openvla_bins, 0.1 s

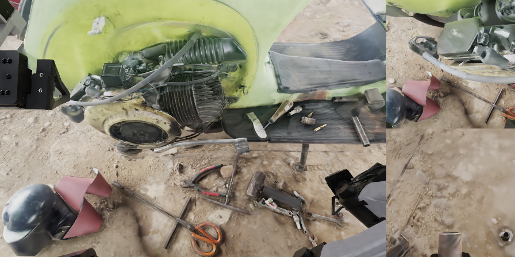R 479 180 649, 45 4 89, 46 85 -27, 19. L -257 -54 323, 0 7 100, 100 -1 0, 92. Camera 755, 0 -52 -86

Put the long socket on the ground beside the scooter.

131 133 138 128 128 129 13 128 128 128 128 128 128 255
